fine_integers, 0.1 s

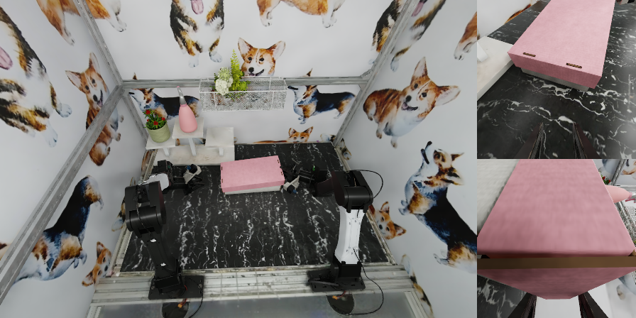R 487 -174 82, 48 87 -11, 2 11 99, 41. L 423 239 91, 33 -82 -47, -93 -38 0, 29. Camera -121 78 895, 65 -3 -76, -4 -100 0
48738,-17401,8228,4945,20495,18151,4059,42260,23885,9064,19023,-12791,11409,2894

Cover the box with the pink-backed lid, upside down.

48921,-17598,7588,5554,20596,18201,3342,42273,23891,9077,19013,-12813,11403,2962
